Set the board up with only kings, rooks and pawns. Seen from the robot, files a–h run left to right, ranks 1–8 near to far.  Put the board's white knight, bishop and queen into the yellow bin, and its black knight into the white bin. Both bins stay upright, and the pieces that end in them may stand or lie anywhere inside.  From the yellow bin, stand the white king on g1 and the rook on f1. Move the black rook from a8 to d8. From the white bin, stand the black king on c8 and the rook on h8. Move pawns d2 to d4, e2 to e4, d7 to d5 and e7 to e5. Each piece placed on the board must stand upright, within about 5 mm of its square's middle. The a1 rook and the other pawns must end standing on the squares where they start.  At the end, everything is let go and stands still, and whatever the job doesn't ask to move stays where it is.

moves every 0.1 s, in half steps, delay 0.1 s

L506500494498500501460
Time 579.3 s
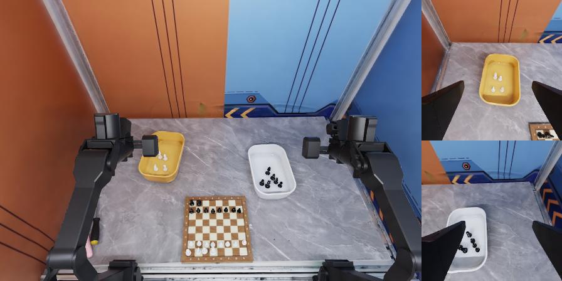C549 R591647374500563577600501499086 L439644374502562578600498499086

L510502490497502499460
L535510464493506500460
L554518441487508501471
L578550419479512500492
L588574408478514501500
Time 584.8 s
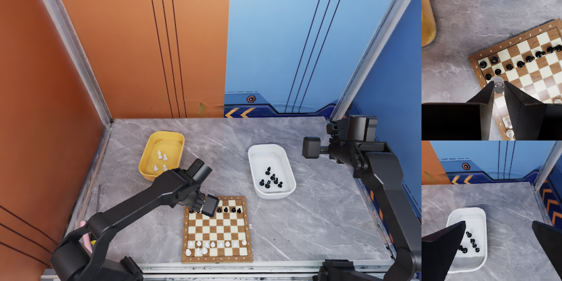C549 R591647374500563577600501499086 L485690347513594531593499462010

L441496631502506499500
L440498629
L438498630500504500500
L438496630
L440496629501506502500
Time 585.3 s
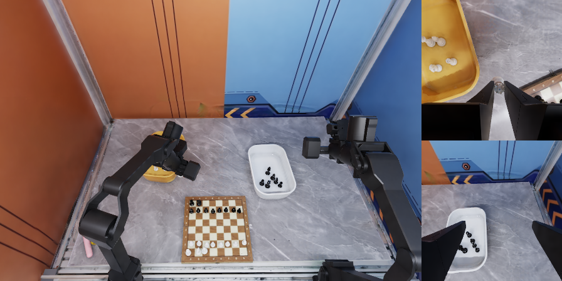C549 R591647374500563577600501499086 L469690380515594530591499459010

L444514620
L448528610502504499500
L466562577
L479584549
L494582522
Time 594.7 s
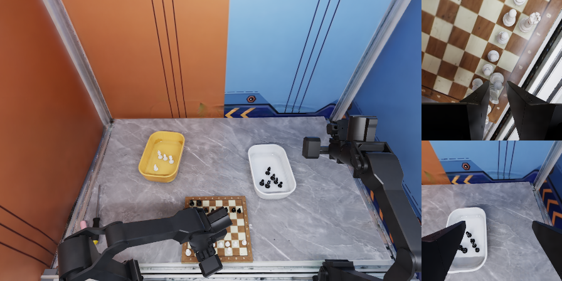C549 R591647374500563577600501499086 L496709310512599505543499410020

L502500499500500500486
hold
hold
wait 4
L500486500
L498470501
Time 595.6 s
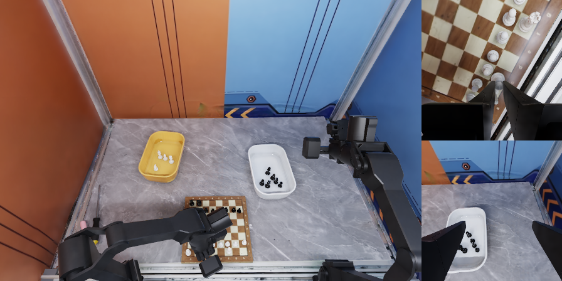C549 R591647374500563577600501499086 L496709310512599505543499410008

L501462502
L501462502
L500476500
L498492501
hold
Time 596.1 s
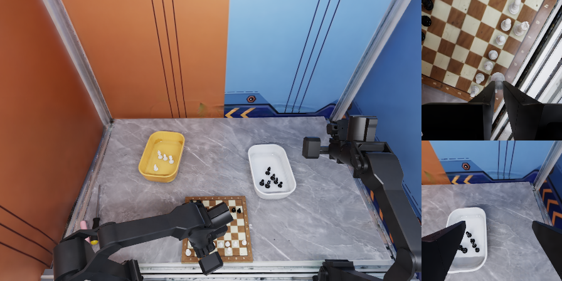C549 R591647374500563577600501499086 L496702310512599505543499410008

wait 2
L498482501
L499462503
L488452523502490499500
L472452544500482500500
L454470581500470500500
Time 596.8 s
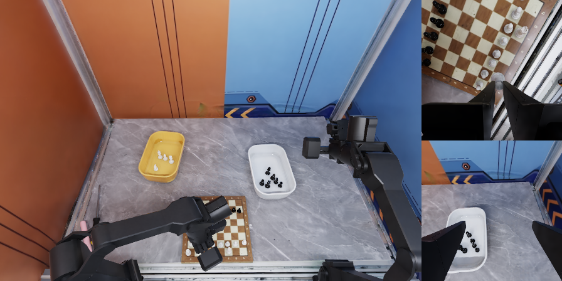C549 R591647374500563577600501499086 L494695313512599505547499412008

L442490607500462500500
L431500620500456500500
L428498624502454499500
L428498624500454500500
L429498626500454500500
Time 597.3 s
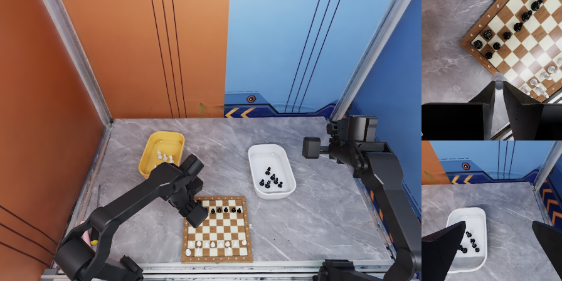C549 R591647374500563577600501499086 L478692340510599509575499434008

L429498626500454500500
L427498627503454501500
L427498627503454501500
L428496624500454500500
L436508610500460500500
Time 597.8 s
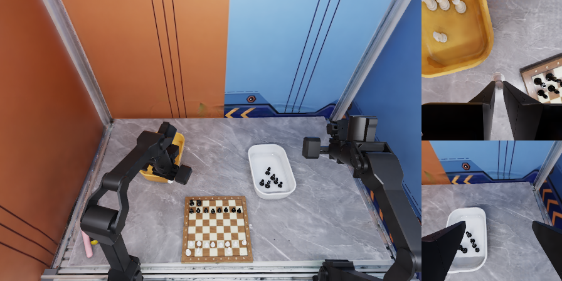C549 R591647374500563577600501499086 L460692372505599513595499468008

L446522595500464500500
L468558560500478500500
L482582533500488500500
L494584510
L498566504
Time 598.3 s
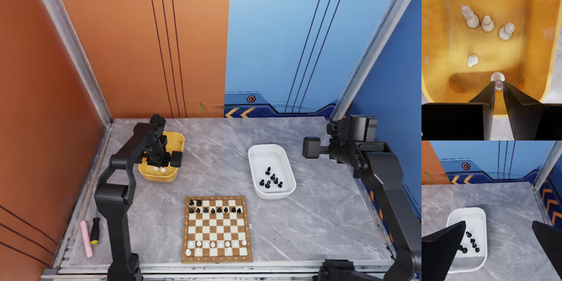C549 R591647374500563577600501499086 L450705388502599513599499489008

L500540500
L500520500
L498506501500500500513
L501502502502500499513
L500500500500500500509
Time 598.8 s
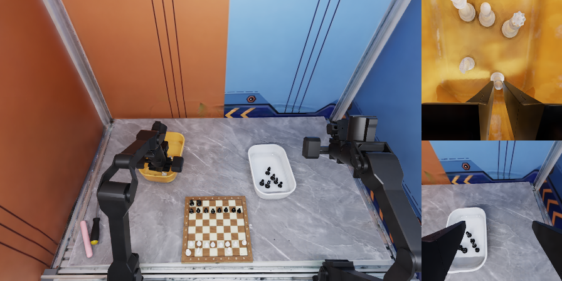C549 R591647374500563577600501499086 L450712389502599513599499489017

hold
hold
hold
hold
L498488501
L498474504
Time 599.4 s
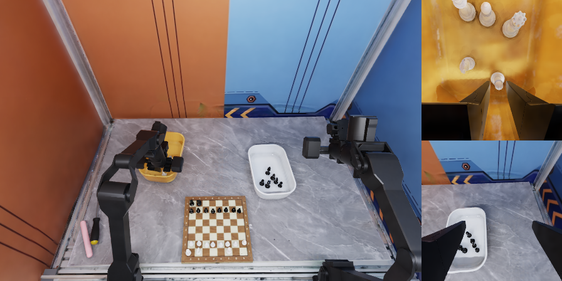C549 R591647374500563577600501499086 L450712389502599513599499489020

L489454534511500499500
L480442562518500499500
L469458591527500498500
L466482602529502497500
L474496575521502497500
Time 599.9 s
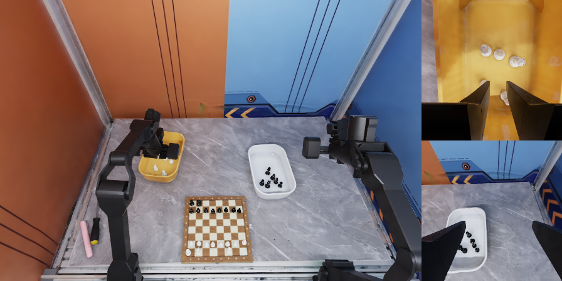C549 R591647374500563577600501499086 L445702402503596527599499490020

L486498545512500498500
L496498516
L499500505
hold
hold
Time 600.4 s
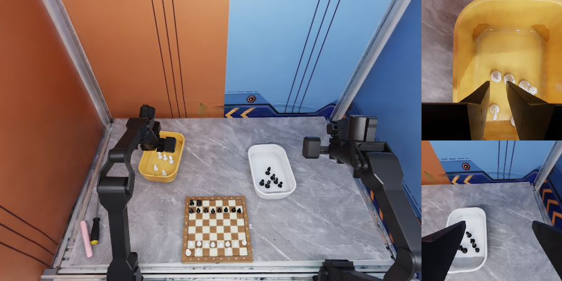C549 R591647374500563577600501499086 L443702411505594534599499489020

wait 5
L501506502
L499514505
L502524508
L501530511
L500528507
L501522502
L501510502
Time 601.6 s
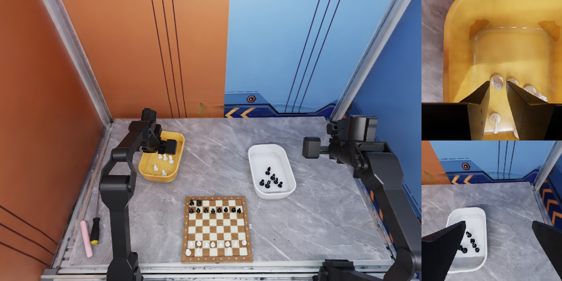C549 R591647374500563577600501499086 L443708412505594534599499489020

L501504502
L498500501499500503487
L498502501498500501487
hold
hold
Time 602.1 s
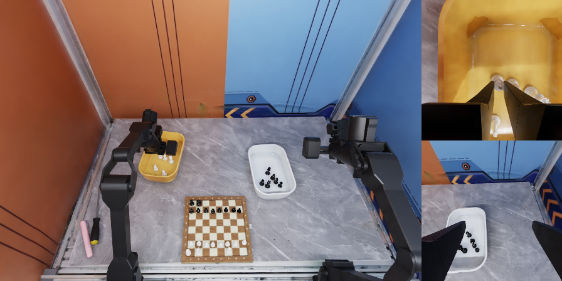C549 R591647374500563577600501499086 L443709412504594533599499489009

L500486500
L500472500
L509434488501502502500
L517408477500504500500
L543414443502508499500
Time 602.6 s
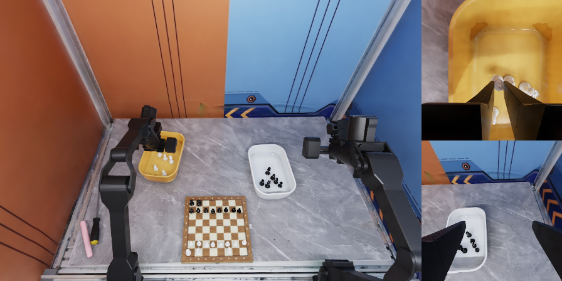C549 R591647374500563577600501499086 L444701411505594533599499488009

L563440418500514500500
L582472398500518500500
L585490391500518500500
L587504386500518500500
L588502388500518500500
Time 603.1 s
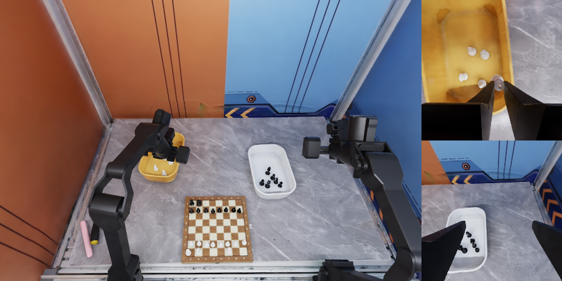C549 R591647374500563577600501499086 L464691385510594532596499473009

L586500389500518500500
L588502388500518500500
L587502386500518500500
L585500387500518500500
L588500388499520498500
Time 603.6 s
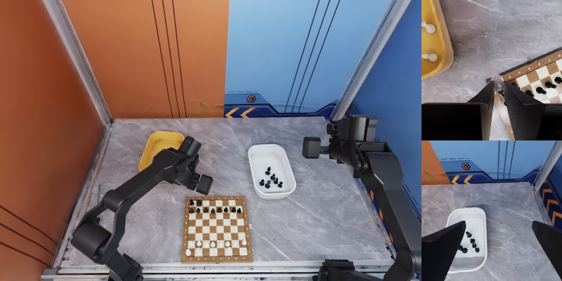C549 R591647374500563577600501499086 L484691360514594531591500460009

L587500386499518498500
L587498386500518500500
L587496386500518500500
L587502386500518500500
L588504388500518500500
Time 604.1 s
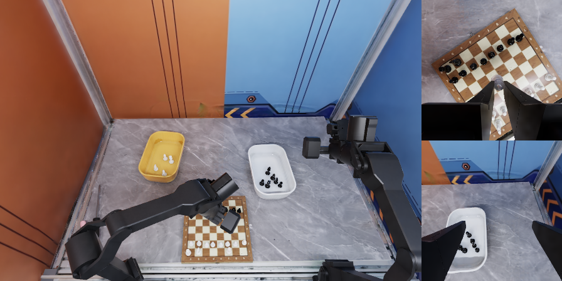C549 R591647374500563577600501499086 L508691328520594527582499443009

L577530401500516500500
L569556412500514500500
L543554446500508500500
L524536473
L508514493
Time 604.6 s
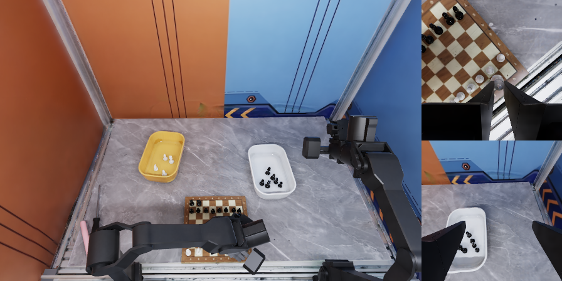C549 R591647374500563577600501499086 L522700311522594525577499436009

L503504498
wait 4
L500502500
L499510498
L497518499
L497524499
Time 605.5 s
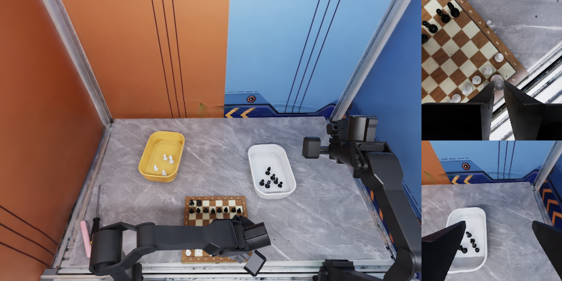C549 R591647374500563577600501499086 L523702310522594525577500436009

L498522501
L500520500
L500512500
L500506500
L500502500500502500512
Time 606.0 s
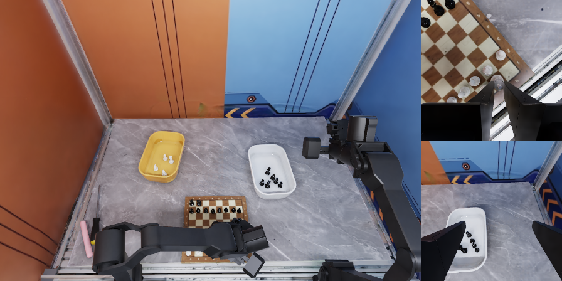C549 R591647374500563577600501499086 L522707310522594525577500436009

L499500498500502500512
L498486501500500500508
L500472500
L500464500
L500466500
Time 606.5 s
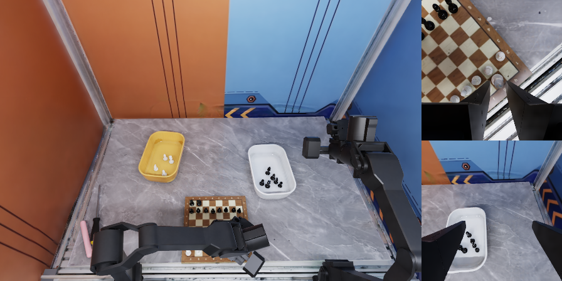C549 R591647374500563577600501499086 L522703310522594526576500435019

L482482505500518500500
L466494513500534500500
L444520518501554502500
L434534522501564502500
L449536515501548502500
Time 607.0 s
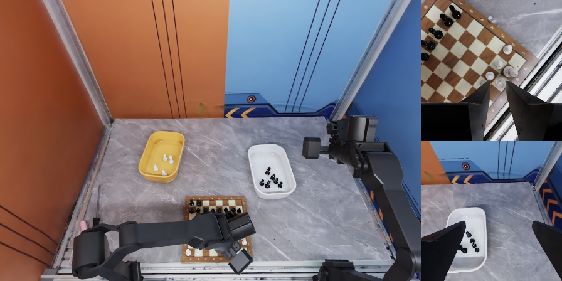C549 R591647374500563577600501499086 L515702313528594519558500418019

L470524508500530500500
L490510503499510498500
L497504502
hold
hold
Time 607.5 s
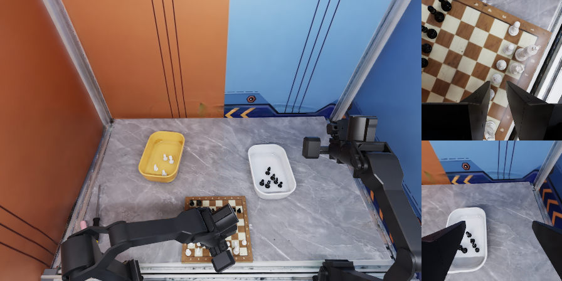C549 R591647374500563577600501499086 L509706314531594513541499409019

hold
L502504499
L503508501
L506518503
L508524502
L505522501
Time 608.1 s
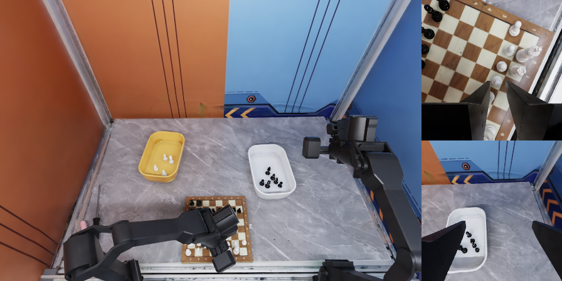C549 R591647374500563577600501499086 L510709315531594513541499409019

L503518501
L500512500
L500506500
L499504498501500502486
L500500500500500500486
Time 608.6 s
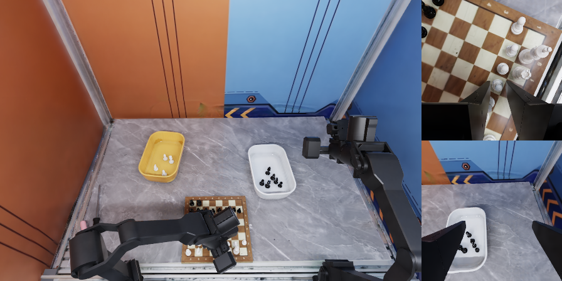C549 R591647374500563577600501499086 L511712315531594513541499409015

hold
hold
L500498500
L499496498
L498484517500500500507
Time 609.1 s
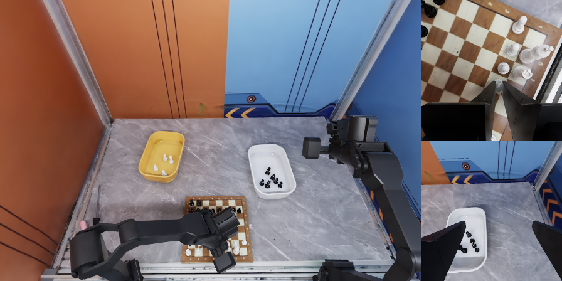C549 R591647374500563577600501499086 L510712315531594513541499409006

L500476537
L502472556
L501478566
L500486553
L502494531
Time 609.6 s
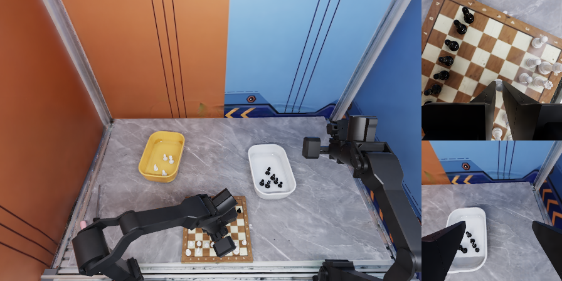C549 R591647374500563577600501499086 L510707326531594514541499409006

L501498511
L500498504
hold
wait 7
L500504500
L500510500
